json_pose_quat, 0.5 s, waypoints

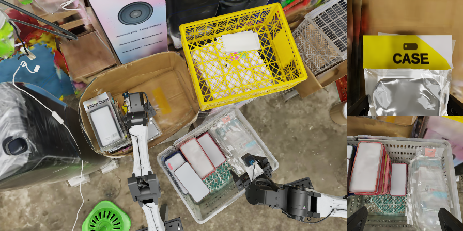R 202 -72 950, 63 19 -75, 30 -95 1, 91. L 537 257 742, 29 7 -95, 26 -97 1, 94. Camera 279 167 1857, 18 -5 -98, -28 -96 0
{"right": {"position": [0.202, -0.072, 0.950], "rotation": [0.048, -0.925, -0.145, -0.348], "gripper": 0.091}, "left": {"position": [0.537, 0.257, 0.742], "rotation": [0.016, -0.980, -0.129, -0.149], "gripper": 0.094}}

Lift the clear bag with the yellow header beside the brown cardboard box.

{"right": {"position": [0.202, -0.071, 0.950], "rotation": [0.047, -0.925, -0.144, -0.349]}, "left": {"position": [0.535, 0.257, 0.739], "rotation": [0.017, -0.980, -0.127, -0.154]}}
